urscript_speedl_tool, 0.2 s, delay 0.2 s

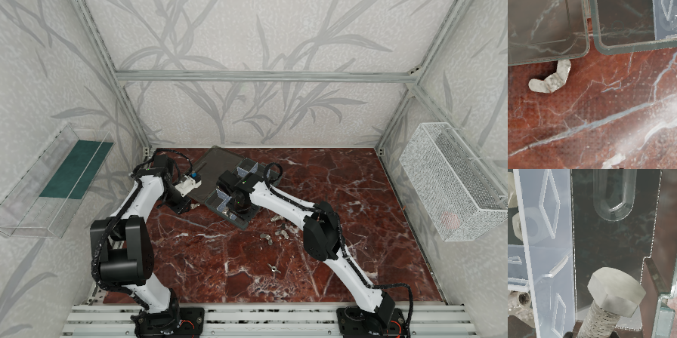R -50 829 458, -11 98 19, 82 20 -53, 19. L -251 776 461, 17 96 22, 78 0 -62, 30. Camera 886, 0 77 63, 100 0 0

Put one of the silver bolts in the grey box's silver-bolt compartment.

speedl(in_tool([0.002, 0.000, 0.003, 0.00, 0.00, 0.00]), a=5) # right
rq_move(230) # right
speedl(in_tool([-0.013, -0.075, 0.035, -0.14, 0.40, 1.41]), a=5) # left
rq_move(174) # left
